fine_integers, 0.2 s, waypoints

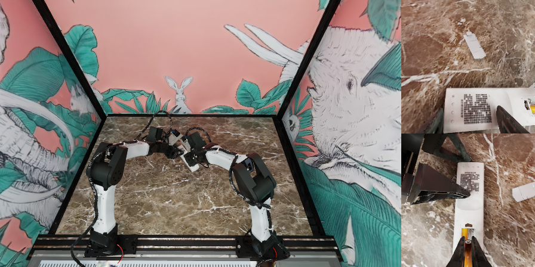R 392 -2 57, 40 36 -84, 61 -79 -4, 9. L 462 66 26, 34 -69 -65, -79 -58 20, 64. Camera -119 -57 880, 63 0 -77, 1 -100 0
39158,-158,5740,-26754,-8909,-7585,921,46239,6552,2585,22306,-10064,8755,6409

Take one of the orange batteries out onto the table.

40301,101,6847,-26662,-8841,-8354,420,46240,6547,2593,22301,-10065,8757,6292
